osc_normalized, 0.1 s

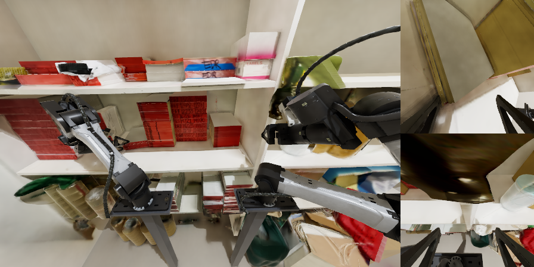R 109 -274 224, 84 0 -55, 0 -100 1, 93. L 322 473 44, 68 -60 -42, -21 -71 67, 92. Camera -242 12 443, 86 -1 -50, -2 -100 -2

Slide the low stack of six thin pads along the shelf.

[0.000, 0.000, 0.000, 0.000, 0.000, 0.000, -1.00, 0.005, 0.005, -0.003, -0.016, 0.017, -0.002, -0.97]
